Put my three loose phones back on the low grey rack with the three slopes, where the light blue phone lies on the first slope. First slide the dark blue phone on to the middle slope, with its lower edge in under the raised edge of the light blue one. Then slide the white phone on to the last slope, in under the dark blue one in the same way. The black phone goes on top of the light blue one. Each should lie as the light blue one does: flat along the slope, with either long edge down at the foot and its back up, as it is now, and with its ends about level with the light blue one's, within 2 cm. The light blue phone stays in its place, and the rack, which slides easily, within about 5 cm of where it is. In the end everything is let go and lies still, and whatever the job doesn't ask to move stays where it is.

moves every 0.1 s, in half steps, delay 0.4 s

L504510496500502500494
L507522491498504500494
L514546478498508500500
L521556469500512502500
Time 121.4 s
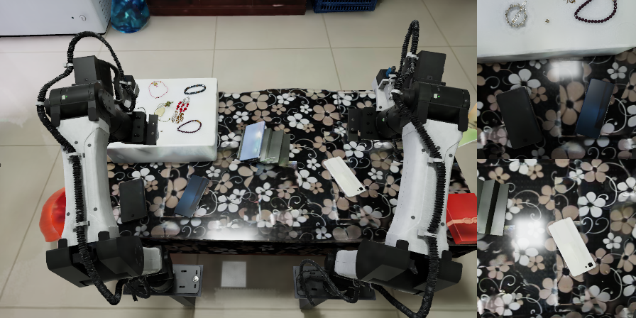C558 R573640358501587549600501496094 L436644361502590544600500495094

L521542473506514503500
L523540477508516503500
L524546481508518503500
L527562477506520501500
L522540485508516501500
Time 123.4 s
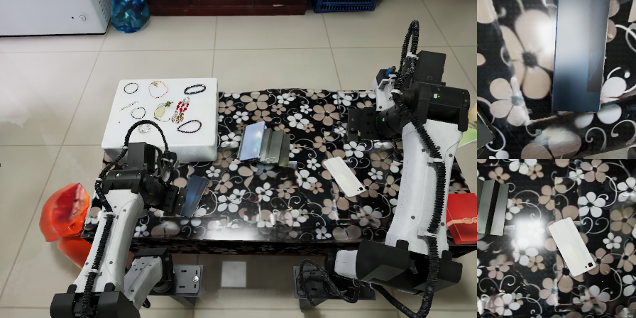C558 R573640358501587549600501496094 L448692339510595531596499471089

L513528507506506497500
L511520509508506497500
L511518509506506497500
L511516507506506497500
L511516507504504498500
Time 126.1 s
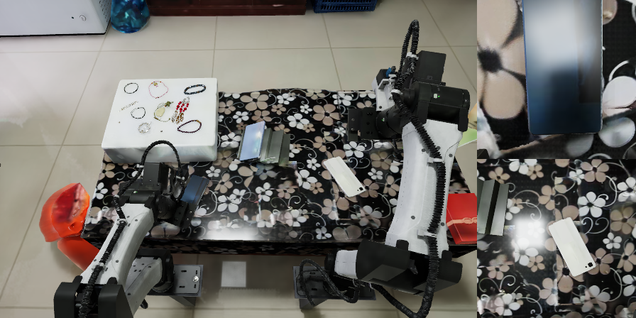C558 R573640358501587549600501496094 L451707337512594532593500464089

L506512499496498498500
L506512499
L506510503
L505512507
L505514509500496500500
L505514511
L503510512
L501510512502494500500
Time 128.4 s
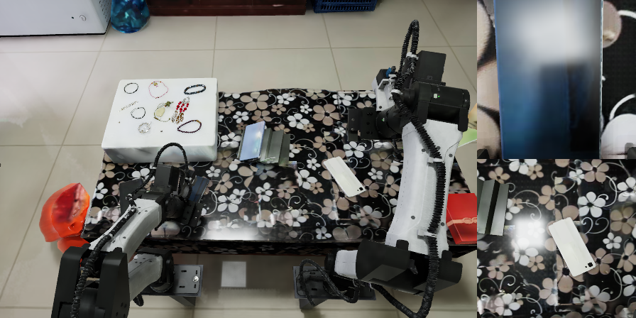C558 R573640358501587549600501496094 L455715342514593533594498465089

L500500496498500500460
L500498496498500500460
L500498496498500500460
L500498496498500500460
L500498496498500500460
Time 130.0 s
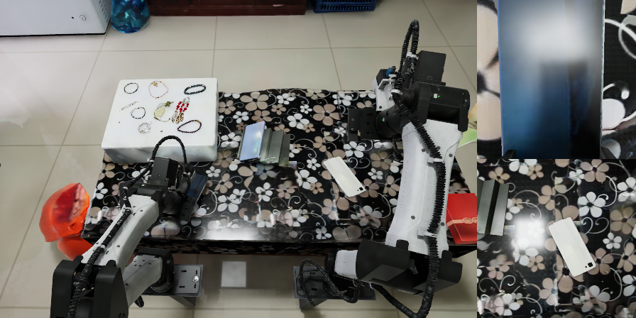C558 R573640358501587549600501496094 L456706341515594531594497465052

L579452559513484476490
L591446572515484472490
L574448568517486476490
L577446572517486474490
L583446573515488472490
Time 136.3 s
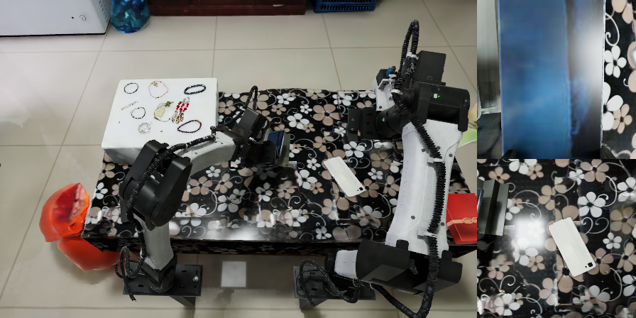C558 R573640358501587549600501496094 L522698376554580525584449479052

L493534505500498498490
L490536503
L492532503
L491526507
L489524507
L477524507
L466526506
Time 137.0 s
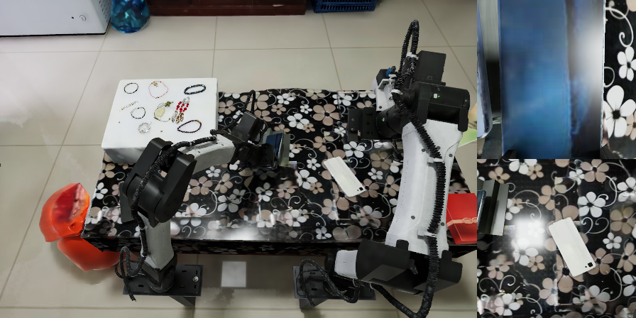C558 R573640358501587549600501496094 L521705377555580525584449480052

L466524504
L462528504499494506490
L460530503497494508490
L458532501495494509490
L460530499495494511490
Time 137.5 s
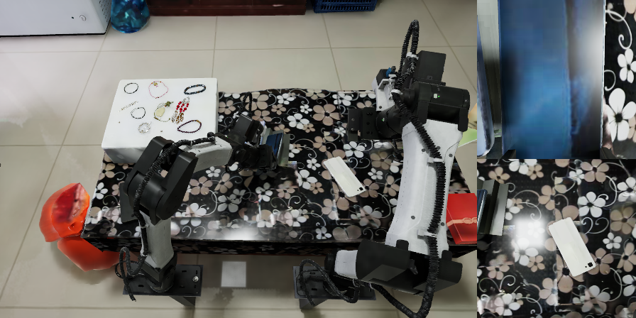C558 R573640358501587549600501496094 L520705378559576525580445477052

L460532499493494511490
L461532496493494511490
L463530496493492511490
L465530492491490513490
L465528490490490515490
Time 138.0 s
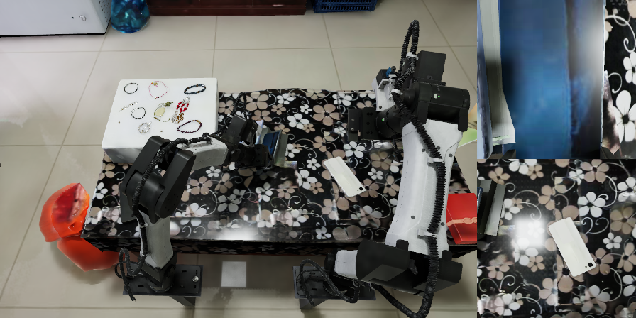C558 R573640358501587549600501496094 L518706379561575526579444475052

L467528490490490515490
L467528490489490513490
L467528490489490513490
L467528490489490513490
L467528490490490515490
L467528490490490515490
L468528488487490514490
L468528488487490514490
L468526488489490513490
L468526488487490514490
L468526488487490514490
L468526488487490514490
L469526490489490513490
L469526490489490513490
L470526487489490513490
L471524489489490511490
L472524487489490511490
L475522489489490511490
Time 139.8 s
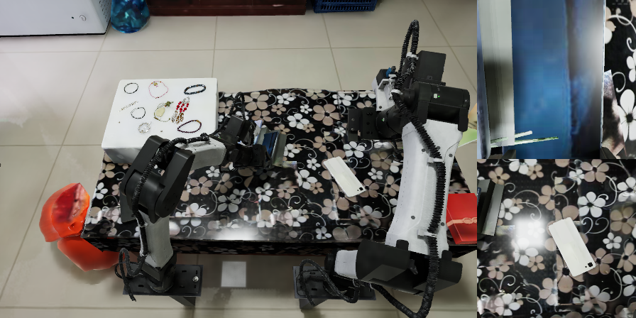C558 R573640358501587549600501496094 L517707380561575526579445474052

L477520489489490511490
L477520489489490509490
L477520489489490509490
L477520489489490509490
L477520489489490509490
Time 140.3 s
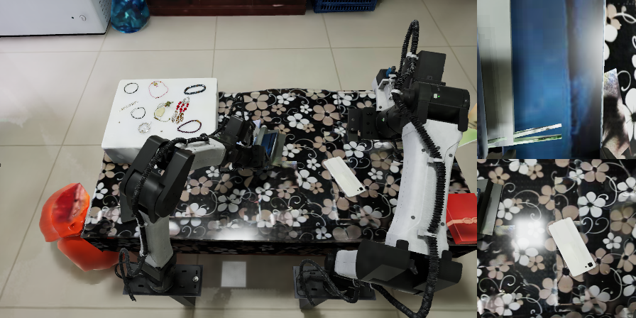C558 R573640358501587549600501496094 L516708380560576526580446474052

L477520489489490509490
L479518490489492509490
L481514492491492509490
L487510493493494507490
L491506495495496505490
L493504495496496502490
L494504497496496502490
R495508507498500500500 L508482499500498500490
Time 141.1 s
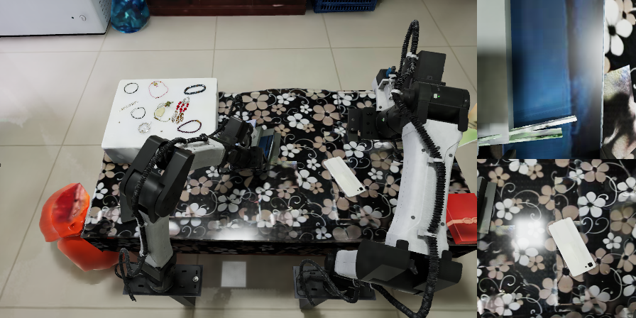C558 R573640358501587549600501496094 L514709379557578525582447478052

R487514512496500502500 L524460499504500500490
R473534527493502505500 L531442492504502498490
R463552543487506508500 L539424485505502495490
R469550544489508505500 L537422486507502495490
R474550549489512505500 L531428472509504493490
R472550550490514503500 L528436462511506491490
R464556555488512503500 L526442451511508491490
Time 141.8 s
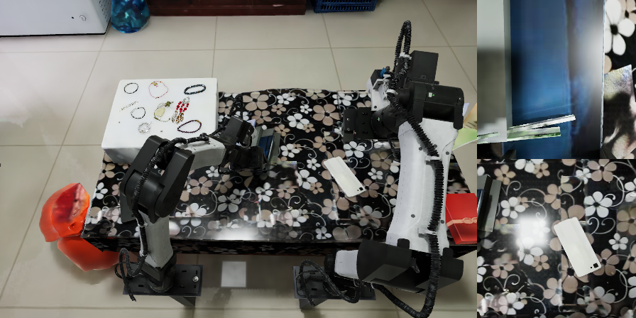C558 R569642359498588547600503499094 L514709378555580525583448480052

R460564557486514504500 L527442434511510491490
R463564559486514504500 L530438428511510489490
R463564559486514502500 L532432426513510486490
R477544541492514501500 L535432454514510484490
R477542541492512499500 L536434460514510484490
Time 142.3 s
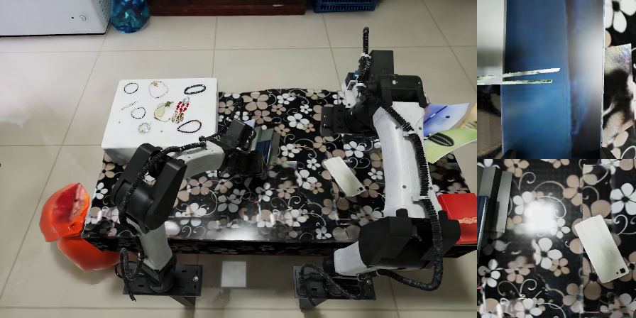C558 R559654369494593537600507497094 L512706369550583524586452485052

R473540545494514499500 L534438462514510484490
R462552555490512497500 L532440446514510484490
R457556561490512497500 L535442454512512484490
R457550565492512497500 L536442468514510484490
R459546563494512497500 L536448480512510484490
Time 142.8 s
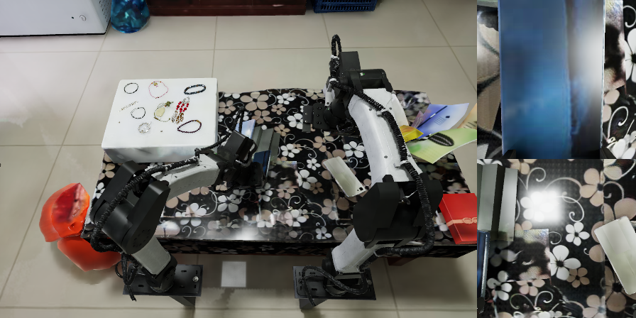C558 R553663376494595529599509493094 L511703359550583523587452485052

R475526547498512496500 L535454486513510486490
R475530543495512495500 L534460496513510486490
R471534546493512493500 L533464506513510486490
R462546555491510493500 L533470510512510484490
R457562547485510492500 L533470510512510484490
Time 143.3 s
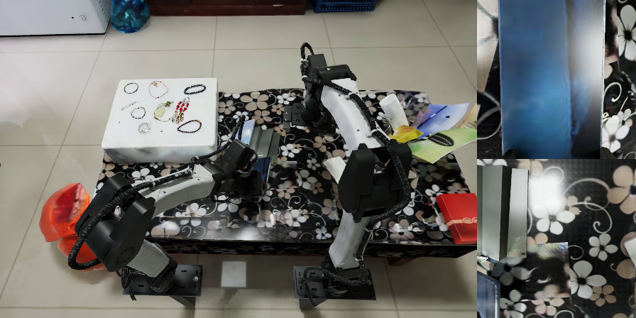C558 R542677387495598519599507489094 L511700351550583523587452485052

R462566539483510490500 L535468508512512484490
R470556534485510490500 L537466510512512484490
R486538516489508491500 L537466510512512484490
R496536502489508491500 L537466510512512484490
R501534494491508491500 L538466512512510484490
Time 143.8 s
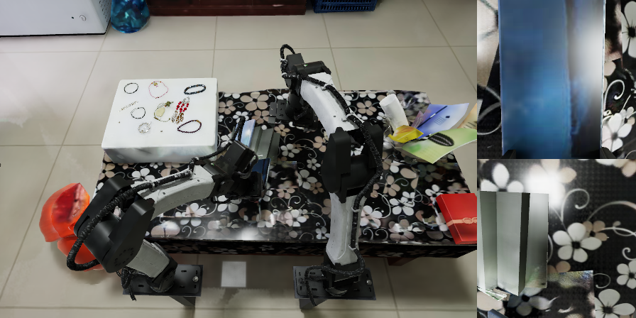C558 R534685397496599516599506486094 L510701350549584523587453486052

R500540496491506491500 L538466512512510484490
R498542498493504493500 L538466512514510484490
R498544496493504493500 L538466512512510484490
R502540498493504493500 L538466512512512484490
R502542496493504493500 L537464510512512484490
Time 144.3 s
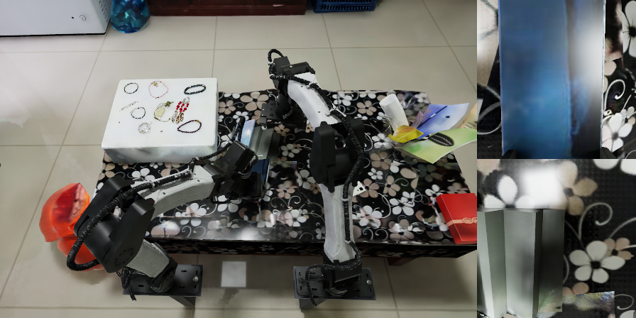C558 R530692401498599513599504483094 L510701350549584523587453486052

R504544496493504493500 L538466512512510484490
R503544494493504493500 L538466512512510484490
R503544494493504493500 L538466512512512484490
R503538494493504493500 L538466512512512484490
R505534493493502493500 L538464512514510484490
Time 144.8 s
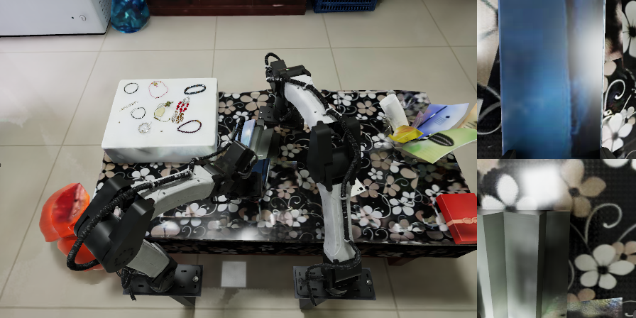C558 R529695402498599512598504483094 L510701350549584523587453486052

R505530491493502493500 L537464510514512484490
R507530491493502493500 L537466510512512484490
R507528489493502493500 L537466510512512484490
R507526489493502493500 L537464510514512484490
R507524489493502493500 L537466510514512484490
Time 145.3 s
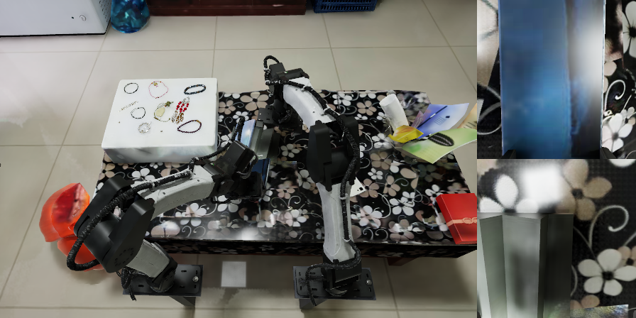C558 R528697402498599513598504483094 L510701351549584523587453486052

R507522491493502493500 L537466510512512484490
R507522491493502493500 L537466510512512484490
R507522491493502493500 L537466510512512484490
R505520491493502493500 L537464510514512484490
R505520491493502493500 L537466510514512484490
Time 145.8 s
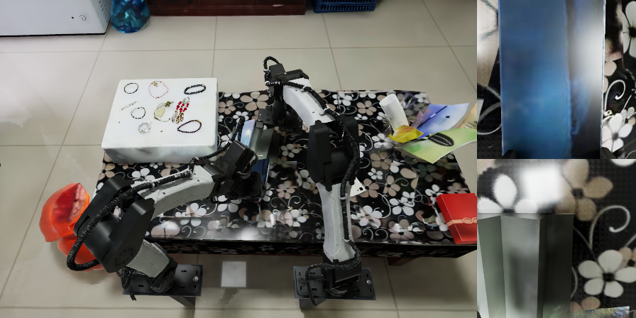C558 R528698402498599512598504483094 L510701351549584523587453486052

R505520491493502495500 L537466510512512484490
R507518491493502495500 L538466512512510484490
R507516491493502495500 L538466512512510484490
R507516491493502495500 L537466510512512484490
R507516491493502495500 L537466510512512484490
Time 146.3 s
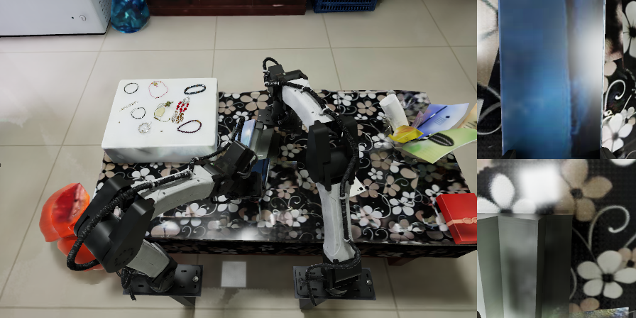C558 R528699402499599512598503483094 L510701351549584523587453486052

R507516491493502495500 L538466512512510484490
R507516491493502495500 L537466510512510484490
R505514493496502496500 L537466510512512484490
R504510496 L538466512514512484490
R502504496 L538466512512510484490
R502502496 L537466510513512486490
R502502496 L537466510512512484490
L537466510512510484490
R500508496 L536466512512510484490
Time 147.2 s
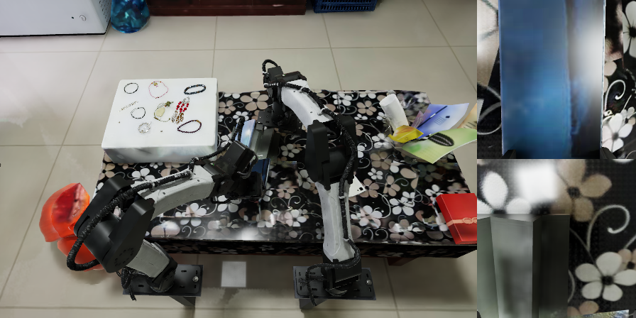C558 R529701401501599511598501482094 L510701351549584523587453486052

R500512496498502498500 L538466512512510484490
R500512496 L537466510512512484490
R498514500 L537466510512512484490
R496518504502500498500 L537466510512510484490
R496518504 L537466510512510484490
R496518504 L538466512512510484490
R496518504 L538466512512510484490
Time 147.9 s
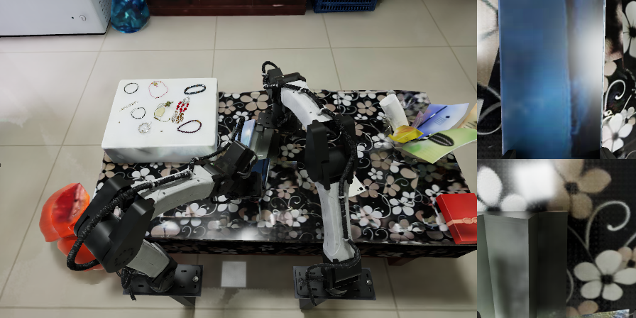C558 R529702401501600509598500482094 L510701351549584523587453486052

R498518502 L538466512512510484490
R498522500500500498500 L537466510512512484490
R498522500 L537466510512512484490
R496520502 L534466512513510486490
R498520500 L533468510513510486490
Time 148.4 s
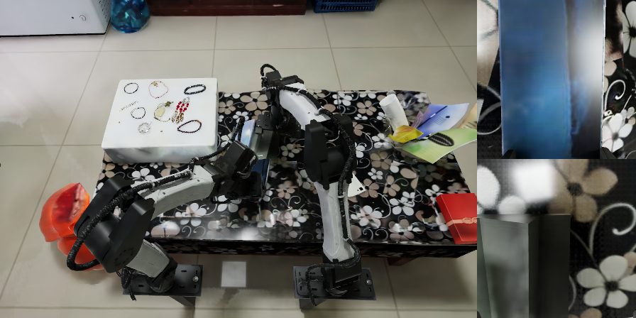C558 R529705401502600510598500482094 L510701351549584523587453486052

R498520502 L531468510513510486490
R500520502 L531468510513510486490
R498520502 L531468510511510487490
R498522502 L531470508511510487490
R498522502 L531468508511510487490
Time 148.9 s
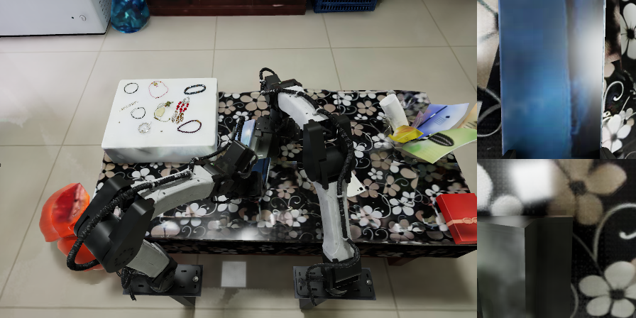C558 R528708401503600509598499482094 L510701351550583524587452486052

R498522502 L531468508511510487490
R498522502 L531468508511510487490
R500522500 L531470508511510487490
R500500500 L531470508511510487490
R500500500 L529470509511510489490
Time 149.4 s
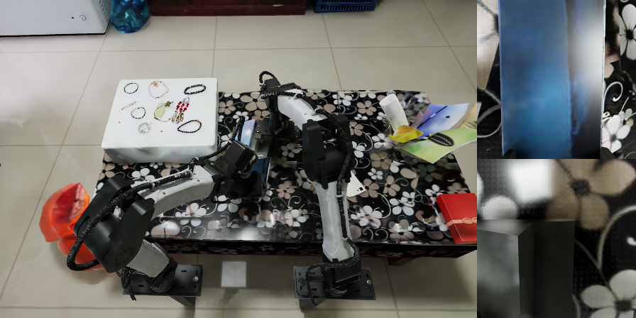C558 R528711401503600509598499482094 L510701351550583524587452486052

L527472507509508489490
L527474507509508489490
L527474507509508489490
R513496507504500502500 L527474505509508489490
R527492509 L525474505509508491490
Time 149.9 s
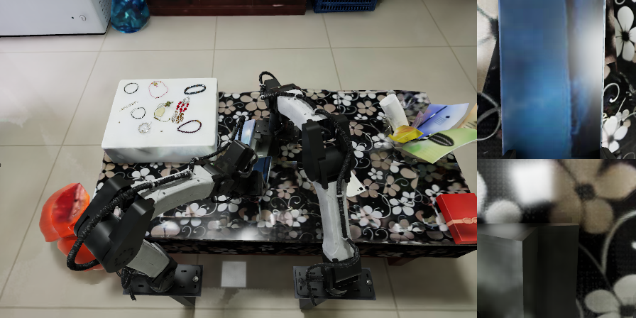C558 R528711401502599510598500482094 L511700351551582524586451485052

R535484508506500501500 L525474505507508491490
R543476507508498503500 L525474505507508491490
R553476504508500503500 L525474505507508491490
R561476503508500499500 L525474505507508491490
R565476502508500497500 L525474505507508491490
R564478498505500495500 L523476505507508491490
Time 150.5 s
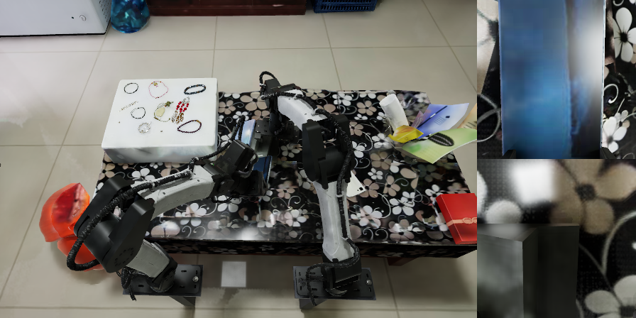C558 R528712401501599510598501482094 L511700352551582525586451484052

R566478496505500495500 L521480504507506491490
R568480492504500496500 L514486502505504493490
R560480493503500494500 L508492501
R555482491503498494500 L506492499
R551484490503498492500 L506494499
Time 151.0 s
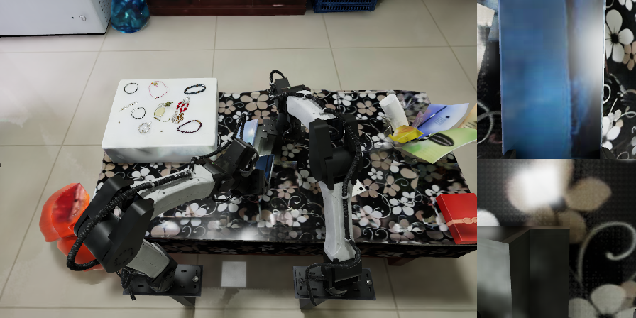C558 R533711402498599513598505482094 L513698352554581525584450482052

R545488489501498492500 L506494499
R541494485497500490500 L506494499
R536500482495500489500 L504494500
R534504480493502489500 L504494500
R534508478490502487500 L504494500
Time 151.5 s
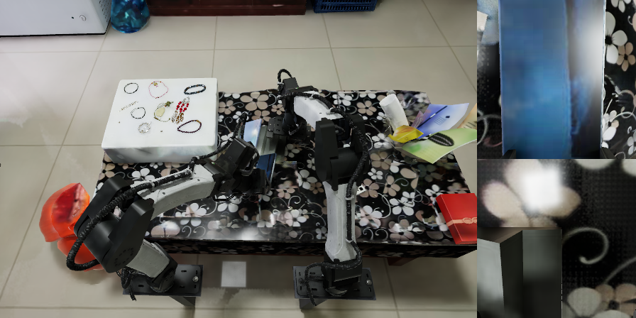C558 R537711402496599514598506483094 L514698352555580525584449481052

R534508478490502487500 L504494500
R534508478490502487500 L504494500
R534508478492500487500 L504494500
R534508478492500487500 L504496500
R534508480492502487500 L502496498
R534508478490502487500
R534508480492502487500
R534508478492502487500
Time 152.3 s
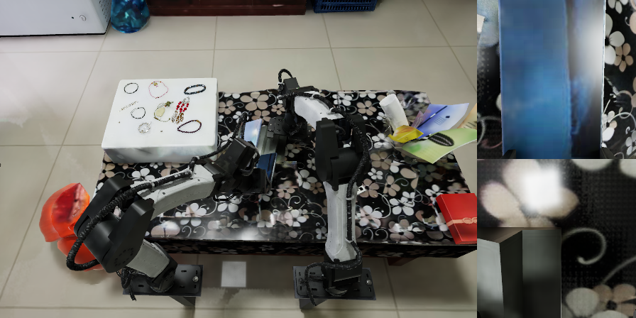C558 R537711402496599514598506483094 L514697352555579525583448480052

R534508478490502487500
R538508477490502487500
R542508477492502487500
R551508474492502487500
R557508471490502487500
R559508471490500487500
R563510468490500487500
R565510468490502487500
R566510466490502487500
R561510467490502487500
R561510467490500487500
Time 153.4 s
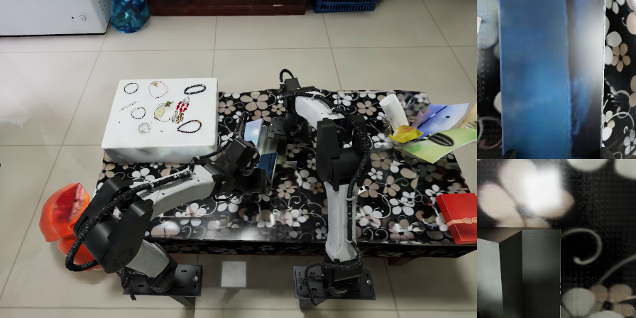C558 R538711402496599515598506483094 L514697352556579526583448480052

R561512467488500487500
R557512467488500487500
R553512468488500485500
R551512468488502485500
R549512468488502485500
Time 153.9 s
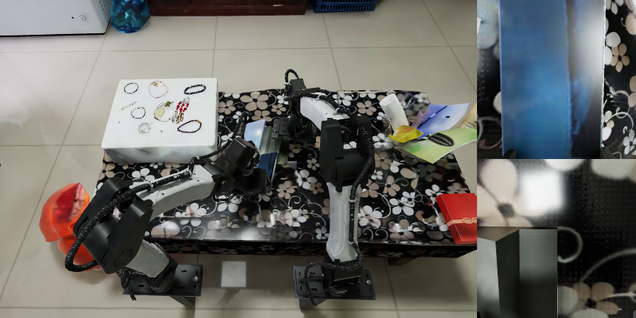C558 R541711401496599516598507483094 L514696352556579526583448480052

R549512468488502485500
R549512468488502485500
R549512468488502485500
R549512468488502485500
R549512468488502485500
R549512468488502485500
R549512468488502485500
R555512467488502485500
R560512465488502485500
R570512464488502485500
R578512461488502485500
R576512461488502485500
R572514461488500485500
R562514464488500485500
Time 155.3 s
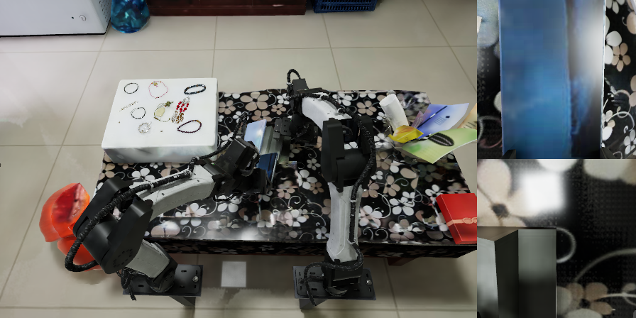C558 R543710401495599516598507483094 L514697352556579526583448480052

R554514465488500485500
R543506471490500487500
R535498476491500489500
R522484483493500491500
R509470493497500494500
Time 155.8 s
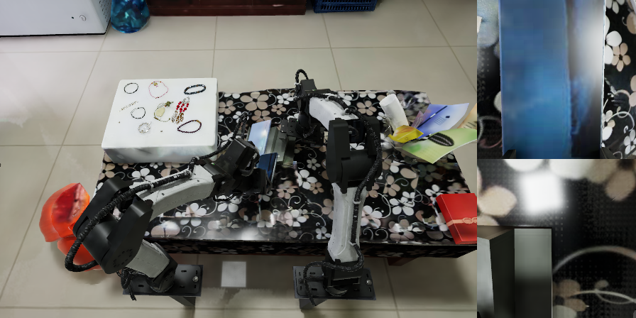C558 R547710400495599516598508483094 L514697352556579526583448480052

R500454498500500496500
R489438507502498502500
R493414509505498505500
R501398508507498507500
R516394484511486505500
R526392463516476502500
R540388447526464501500
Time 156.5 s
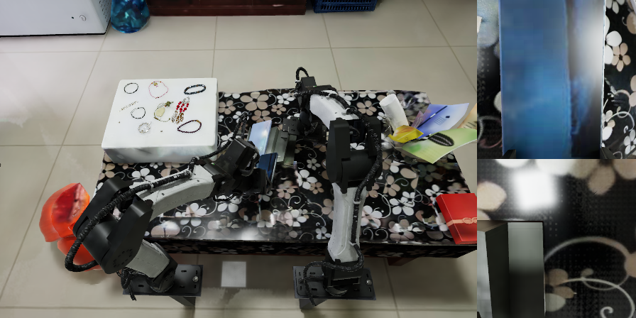C558 R548706400498599514598504482094 L514697352556579526583448480052

R543386439532456502500
R540394443538448502500
R533404454540444501500
R524414465541444503500
R517418472541446505500
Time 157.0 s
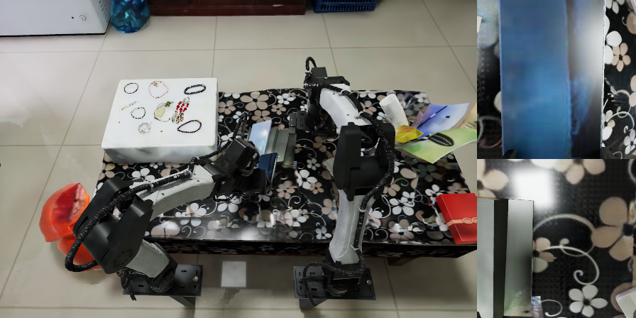C558 R554694394499599516599503490094 L514697352556579526583448480052

R504428485537454508500
R495438495533462508500
R483450508529470509500
R479458513525478509500
R480460514523484509500
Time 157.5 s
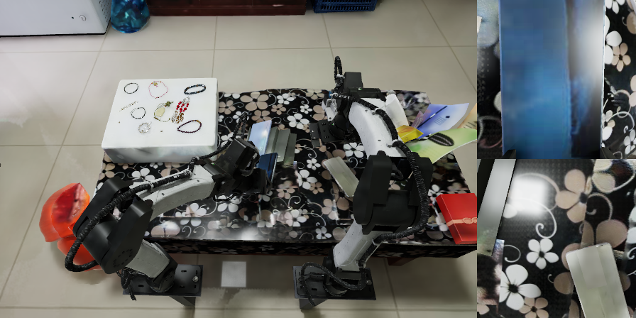C558 R566682380497596528599498516094 L514697352556579526583448480052

R480458514523488511500
R480458514521490512500
R482458514521490512500
R482458514521490512500
R482458514521490512500
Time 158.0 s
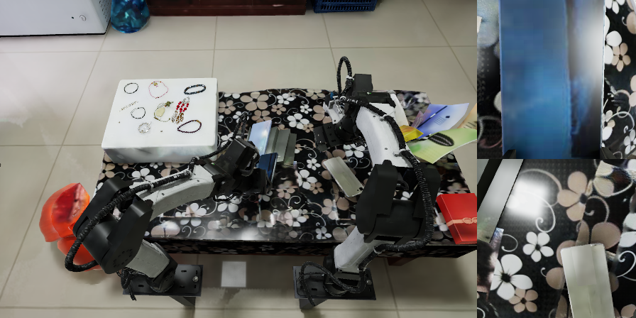C558 R566681379495595530597497525094 L514697352556579526583448480052

R482458514521490510500
R482458514521492510500
R482458514521492510500
R482458514521492512500
R482458514521492510500
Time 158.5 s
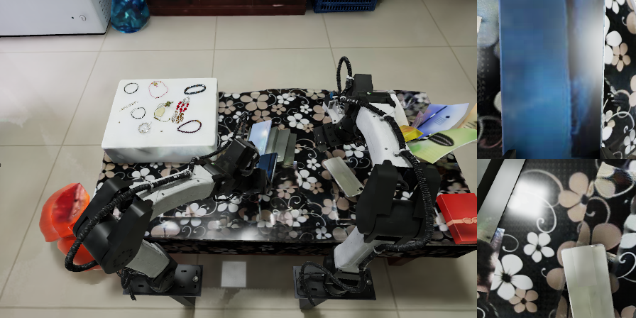C558 R566681379495595530597497526094 L514697352556579526583448480052

R482458514521492510500
R482458514521492510500
R482458514521492512500
R482458514521492510500
R483462512519492510500
R485470510517492508500
R485472510515492508500
R487472510515494508500
R487472510515494508500
R487472510515494508500
R487472510515494508500
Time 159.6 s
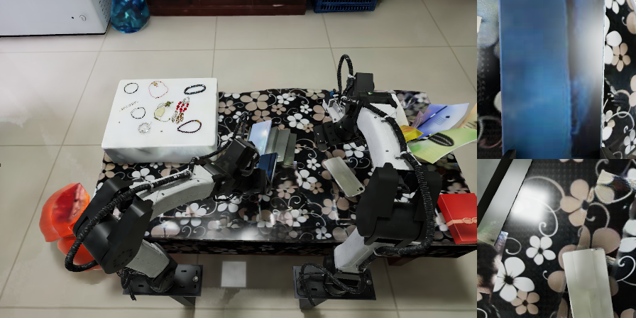C558 R565679380493594533596498526094 L514697352556579526583448480052

R487472510515494508500
R487472510515494508500 L502502500495498505490
R489476507513494507500 L504506498491496509490
R493486507509496505500 L520500512489494513490
R495496505 L534492528488492516490
R496502502 L533498561489492513490
L519508578491494513490
L500522564491496513490
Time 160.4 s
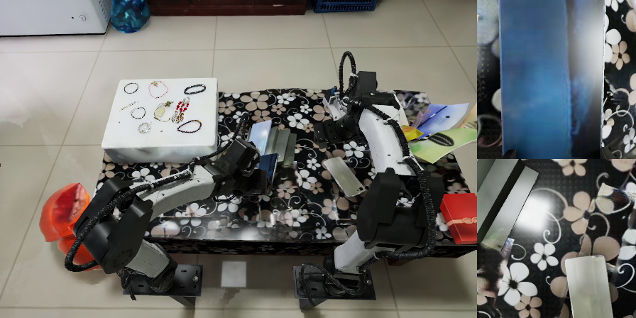C558 R564676381490592538596499528094 L516696351556580524583448480052

L492532569491496513490
L496534573491500513490
L502530572491502511490
L497538575495504507490
L488548568498504504490
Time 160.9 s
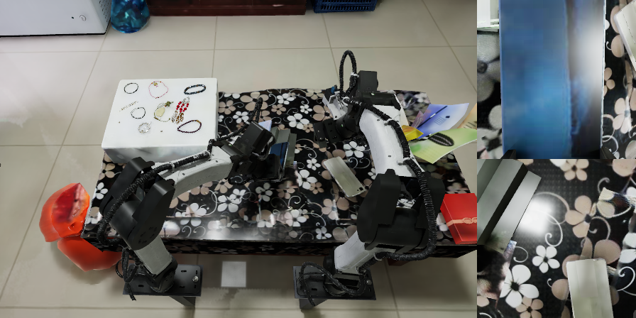C558 R564675381489592539596499529094 L523694362554581524584449481052

L486544550
L481550530495502505490
L482544518
L486536516
L499508512502504498490
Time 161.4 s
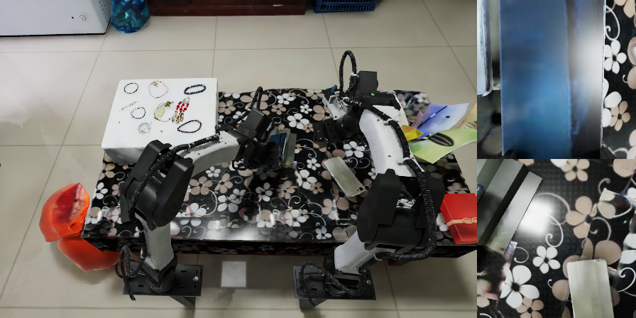C558 R563676381489592539596499529094 L523701375551583522586452482052

L515480506505506493490
L517480506504506496490
L511482509504504496490
L509482509504502496490
L509482511504502496490
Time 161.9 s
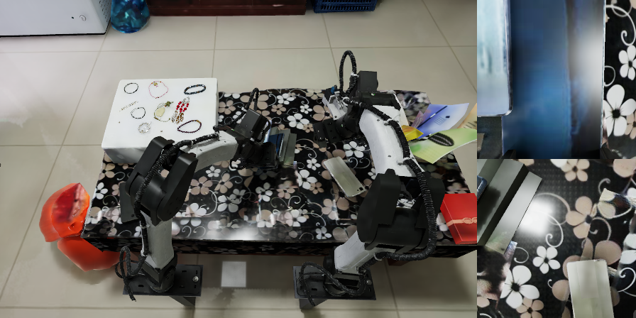C558 R563676381489592539596499529094 L522703376552582522585451481052

L509482511504502498490
L509482511504502498490
L509482511504502498490
L509482511504502498490
L509482511504502498490
L507484509
L504492504
hold
L500504496
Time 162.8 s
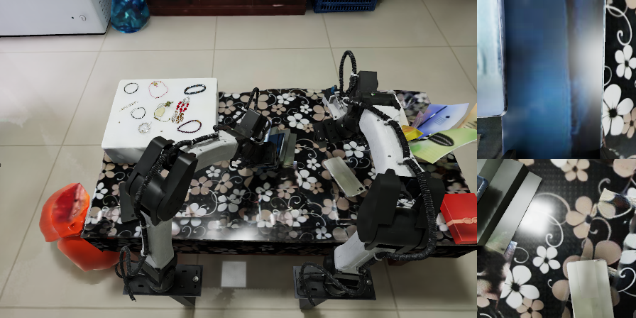C558 R563676381489592539596499529094 L523701377553581523584450480052

L498504496
L500504496
L500504496
L498504496
L498504496
L498504496
L498504496
L498504496
L498504496
L498504496
L498504496
L498504498
L493518495
L489532493496502502490
L485552496494500503490
L479572496492500503490
L474580501492498503490
L472584503492498503490
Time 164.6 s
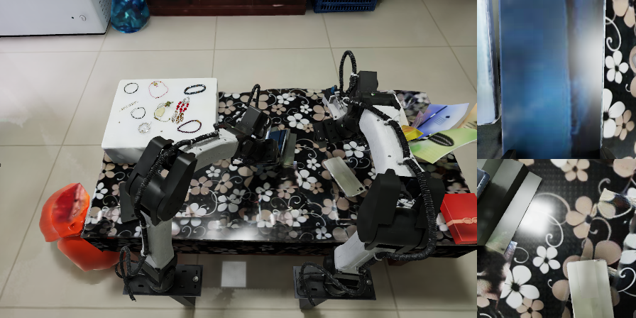C558 R563676381489592539596499529094 L524700378554581523584450478052

L465570510494498503490
L459564509494496503490
L456564503492498503490
L456562501492498503490
L462560498492498503490
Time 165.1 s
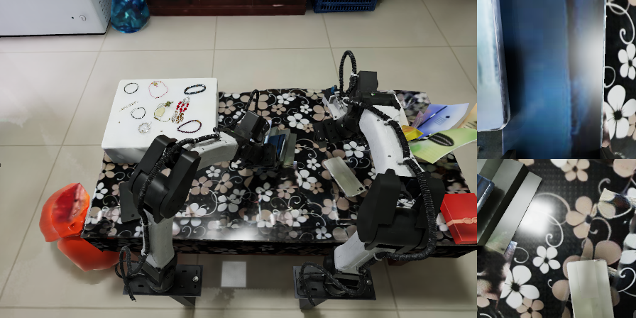C558 R563676381489592539596499529094 L522705378555581522583450477052

L466556498492498503490
L485532496498500500490
L500510496502502498490
L502508496
L498510498
